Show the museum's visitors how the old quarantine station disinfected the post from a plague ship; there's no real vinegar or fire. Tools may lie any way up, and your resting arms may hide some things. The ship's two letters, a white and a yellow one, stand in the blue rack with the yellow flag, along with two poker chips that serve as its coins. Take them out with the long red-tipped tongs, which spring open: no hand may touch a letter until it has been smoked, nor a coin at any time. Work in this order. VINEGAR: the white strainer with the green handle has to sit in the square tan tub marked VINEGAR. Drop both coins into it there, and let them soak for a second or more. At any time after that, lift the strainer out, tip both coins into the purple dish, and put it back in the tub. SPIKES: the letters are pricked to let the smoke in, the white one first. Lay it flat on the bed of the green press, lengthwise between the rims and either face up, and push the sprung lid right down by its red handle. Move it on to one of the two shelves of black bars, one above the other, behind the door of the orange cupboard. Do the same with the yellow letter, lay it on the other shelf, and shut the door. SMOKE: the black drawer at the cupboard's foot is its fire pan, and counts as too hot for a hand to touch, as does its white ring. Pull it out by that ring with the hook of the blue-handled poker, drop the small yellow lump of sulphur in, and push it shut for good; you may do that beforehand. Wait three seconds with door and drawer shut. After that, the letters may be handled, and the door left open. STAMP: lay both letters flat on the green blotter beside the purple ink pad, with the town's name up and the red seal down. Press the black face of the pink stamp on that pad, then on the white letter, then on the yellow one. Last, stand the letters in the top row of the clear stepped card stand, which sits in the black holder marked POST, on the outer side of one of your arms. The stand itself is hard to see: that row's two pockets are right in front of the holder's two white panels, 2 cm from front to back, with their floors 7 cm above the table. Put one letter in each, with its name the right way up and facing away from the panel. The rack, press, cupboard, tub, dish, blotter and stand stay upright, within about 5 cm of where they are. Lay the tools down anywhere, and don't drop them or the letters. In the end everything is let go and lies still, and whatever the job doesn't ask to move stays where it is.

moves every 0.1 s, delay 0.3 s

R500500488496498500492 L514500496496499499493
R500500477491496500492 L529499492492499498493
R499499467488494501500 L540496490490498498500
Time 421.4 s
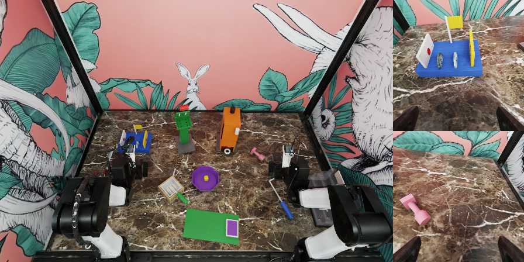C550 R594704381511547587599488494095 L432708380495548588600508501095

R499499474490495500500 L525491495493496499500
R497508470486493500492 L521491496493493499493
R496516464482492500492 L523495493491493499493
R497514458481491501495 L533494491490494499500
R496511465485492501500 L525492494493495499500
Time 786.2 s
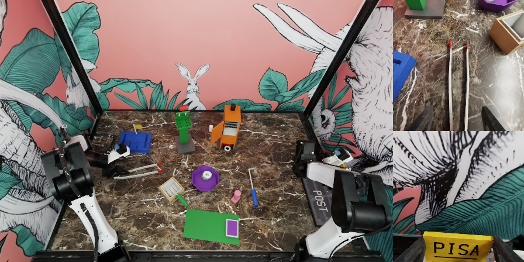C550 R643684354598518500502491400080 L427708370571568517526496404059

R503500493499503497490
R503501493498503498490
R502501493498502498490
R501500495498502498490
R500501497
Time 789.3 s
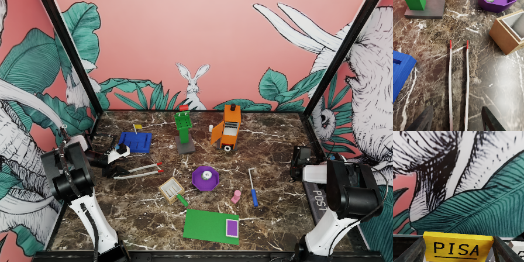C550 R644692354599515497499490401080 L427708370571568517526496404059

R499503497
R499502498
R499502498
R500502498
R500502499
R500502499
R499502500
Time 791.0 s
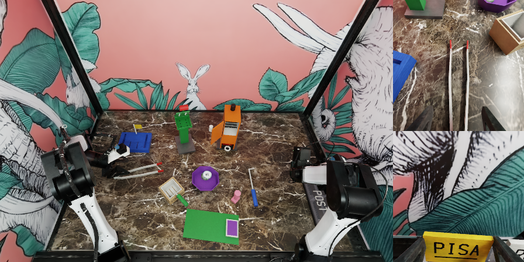C550 R644692353599514497498491400081 L427708370571568517526496404059

R499503502
R500502502
R496491502502499501500
R491479501
R487469501
R484461503503500499500
R482456507506499499500
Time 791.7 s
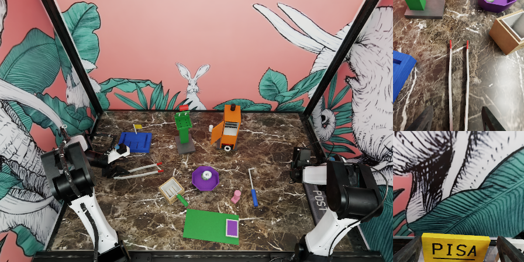C550 R643692352599514496498488401091 L427708370571568517526496404059

R481456507507497500500
R480468504505491502500
R481479503504485504500
R481488503502481505500
R481492508501478505500
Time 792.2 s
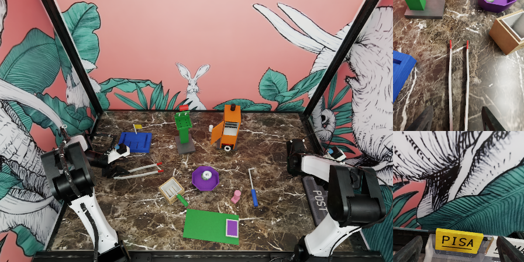C550 R636682355598519502505486401091 L427708370571568517526496404059

R480490515503477505500
R480489517504477505500
R479488517505477506500
R479488517505477507500
R478489516504476507500
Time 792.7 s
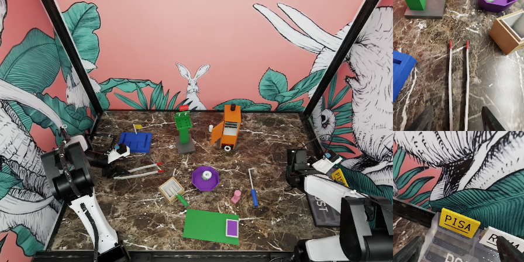C550 R629684352593529524530480407091 L427708370571568517526496404059

R477489515504476507500
R477491513503476508500
R478493512502477508500
R477493511502476508500
R477495510501476508500
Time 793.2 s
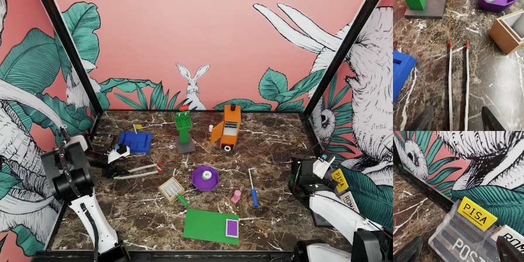C550 R621685355576541550561481423091 L427708370571568517526496404059

R477494510501476509500
R477492511502477509500
R476491511502476509500
R476491510503476509500
R482489510504483507500
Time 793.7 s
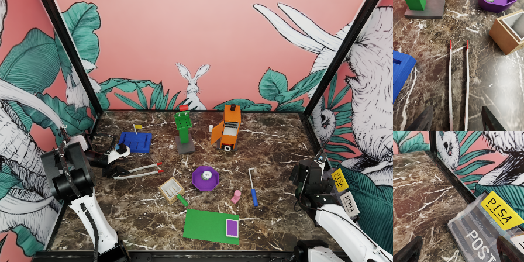C550 R613688356553552567583485446091 L427708370571568517526496404059

R483486510505484506500
R484484511506486505500
R487480511507487505500
R489477512508489504500
R491478513508490504500
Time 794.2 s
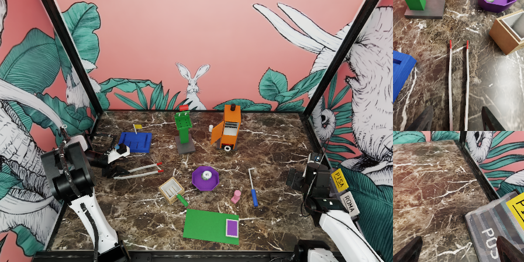C550 R606691356530560574594491468091 L427708370571568517526496404059

R492478515508491504500
R493478516509491505500
R495477516509493503500
R497475516510496502500
R499472515511498500500
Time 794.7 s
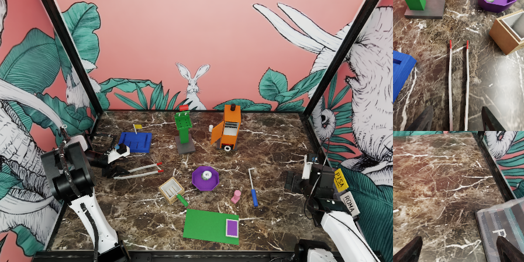C550 R602693356517564575598496480091 L427708370571568517526496404059

R502472515511500500500
R503472515511501499500
R504472515511502499500
R504472514510502499500
R504475513509502499500
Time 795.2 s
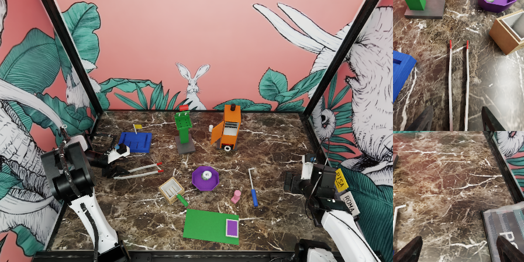C550 R600694356511566575599499486091 L427708370571568517526496404059

R502483508507501500500
R502493503504501500500
hold
hold
R500503498
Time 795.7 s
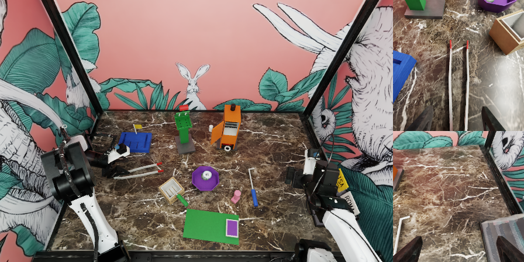C550 R601686360512558580599500486091 L427708370571568517526496404059

R500504498
R500504498
R500504498
R500504498
R500504498
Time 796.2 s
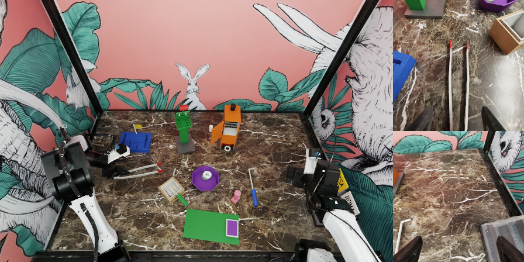C550 R601686360512557581599500485091 L427708370571568517526496404059

R500504498
R500504498
R500504498
R500504498
R500504499
R500503499
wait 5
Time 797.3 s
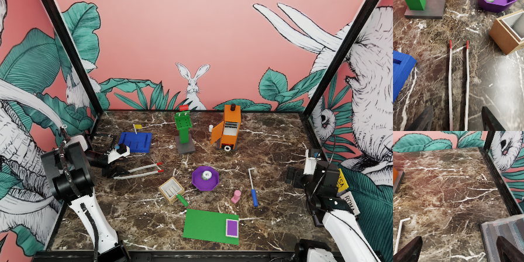C550 R601686360512558581599500485091 L427708370571568517526496404059

hold
hold
hold
hold
hold
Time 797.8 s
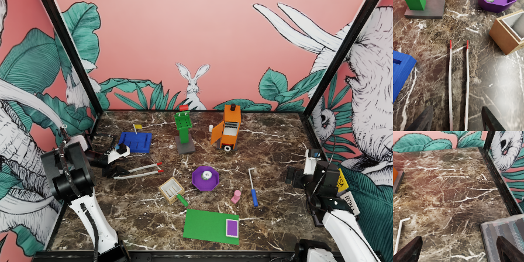C550 R601686360512558581599500485091 L427708370571568517526496404059

hold
hold
hold
hold
hold
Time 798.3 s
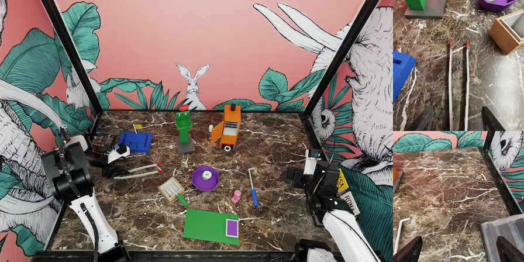C550 R601686360512558581599500485091 L427708370571568517526496404059

done
